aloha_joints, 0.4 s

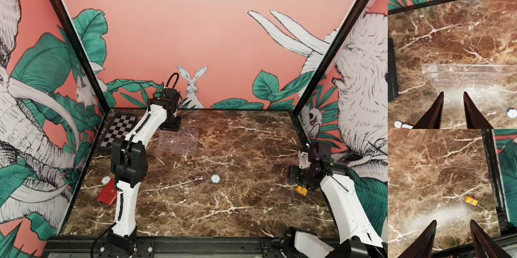R joints -13 62 50 -57 1 1, 230 -359 137, 35 -10 -93, -25 -97 1, 60. L joints -17 126 120 -65 -4 -8, 485 162 141, 33 -3 -94, -14 -99 -1, 34. Camera -124 67 878, 64 -1 -77, 0 -100 2
[-0.305, 2.195, 2.096, -1.131, -0.071, -0.147, 0.37, -0.218, 1.089, 0.879, -0.994, 0.015, 0.019, 0.65]

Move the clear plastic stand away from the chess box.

[-0.333, 2.375, 2.403, -1.383, -0.049, -0.171, 0.36, -0.245, 1.104, 0.927, -1.110, 0.003, -0.010, 0.64]
